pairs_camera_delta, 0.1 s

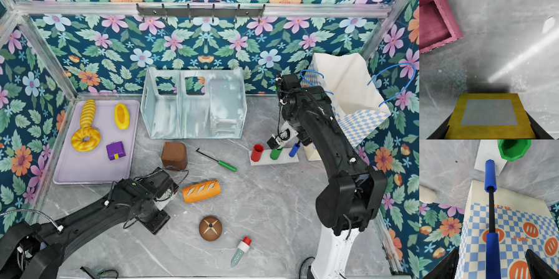R 307 -33 807, 50 22 84, -44 -77 46, 79. L -176 253 800, 0 50 86, 78 54 -32, 63. Camera 853, 1 -53 -85

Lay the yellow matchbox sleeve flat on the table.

R: position x=-20 y=-8 z=-32 rotation rx=+0.0 ry=-0.1 rz=+0.6 grip=+1 | L: position x=+10 y=-12 z=-17 rotation rx=+12.1 ry=-0.5 rz=-8.8 grip=-11
